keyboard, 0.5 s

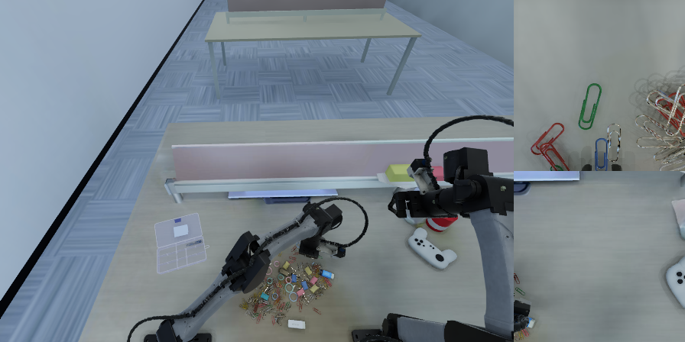R 409 531 349, -1 88 48, 100 0 2, 93. L 177 821 347, 4 100 -1, -34 0 -94, 13. Camera 839, -1 73 68, 100 2 0

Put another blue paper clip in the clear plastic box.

L> d1 s2 x1
